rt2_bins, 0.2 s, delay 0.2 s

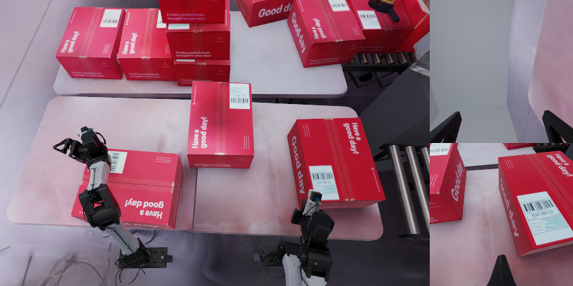R 182 -346 287, 82 -16 -55, -20 -98 -1, 0. L 428 650 219, 8 98 -16, 2 -16 -99, 94. Camera -17 0 1248, 42 -1 -91, -1 -100 1

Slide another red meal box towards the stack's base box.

0 128 128 128 128 128 128 255 129 125 128 128 128 126 0
